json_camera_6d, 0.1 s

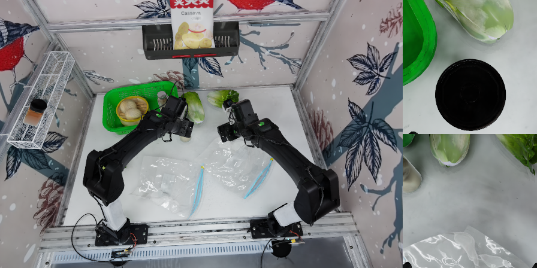R 117 -25 929, -26 -6 96, 90 -39 22, 90. L -90 -31 980, 18 3 98, 95 26 -18, 86. Camera 969, -2 -53 -85
{"right": {"position": [0.117, -0.025, 0.929], "rotation": [-0.360, -0.920, -0.154, 0.896, -0.387, 0.220], "gripper": 0.090}, "left": {"position": [-0.090, -0.031, 0.980], "rotation": [0.257, -0.966, -0.020, 0.949, 0.256, -0.182], "gripper": 0.086}}

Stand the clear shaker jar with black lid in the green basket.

{"right": {"position": [0.121, -0.018, 0.931], "rotation": [-0.359, -0.923, -0.141, 0.897, -0.383, 0.221], "gripper": 0.092}, "left": {"position": [-0.091, -0.030, 0.982], "rotation": [0.258, -0.966, -0.017, 0.950, 0.257, -0.176], "gripper": 0.087}}
